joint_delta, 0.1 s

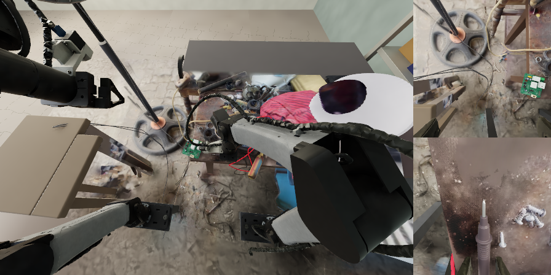R joints 32 104 60 -46 0 -57, 255 -70 15, 0 0 -100, 100 -1 0, 24. L joints 14 77 98 -83 7 11, 277 278 318, 48 0 -88, 2 -100 1, 93. Camera 66 -18 574, 43 7 -90, 9 -100 -3

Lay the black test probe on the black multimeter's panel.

R501500499501500500497
